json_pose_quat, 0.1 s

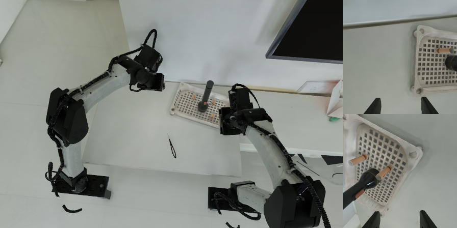R 277 -235 125, 38 13 -92, -91 -15 -39, 47. L 412 42 139, 35 -33 -88, -17 -94 28, 47. Camera -98 -47 875, 46 2 -89, 9 -100 2
{"right": {"position": [0.277, -0.235, 0.125], "rotation": [0.175, -0.750, 0.629, -0.104], "gripper": 0.047}, "left": {"position": [0.412, 0.042, 0.139], "rotation": [0.157, 0.967, -0.059, 0.191], "gripper": 0.047}}

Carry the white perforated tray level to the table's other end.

{"right": {"position": [0.285, -0.224, 0.106], "rotation": [0.204, -0.691, 0.689, -0.081], "gripper": 0.046}, "left": {"position": [0.426, 0.002, 0.123], "rotation": [0.196, 0.959, -0.062, 0.197], "gripper": 0.046}}
